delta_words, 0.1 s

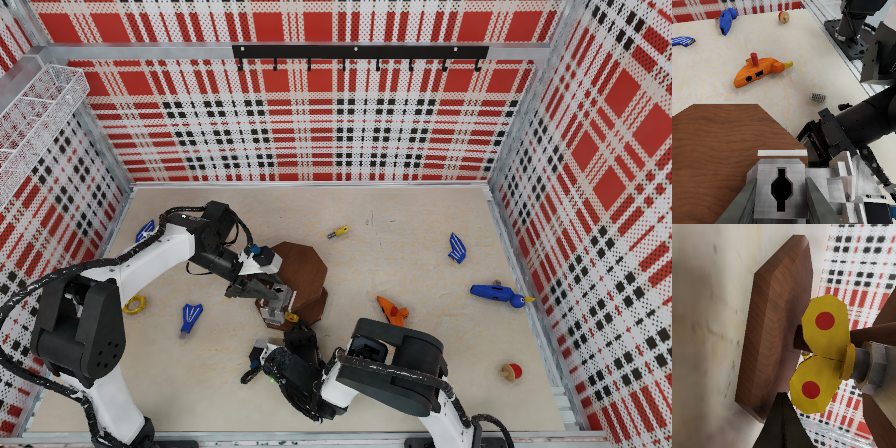R -79 850 396, -15 34 93, -10 -94 33, 0. L -124 722 414, 81 54 -20, -23 -1 -97, 30. Camera 876, 0 77 64, 100 -1 0

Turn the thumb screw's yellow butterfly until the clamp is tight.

R left 10 up 18 away 6 tipaway 1 ccw 8 tipleft 4 L close 30
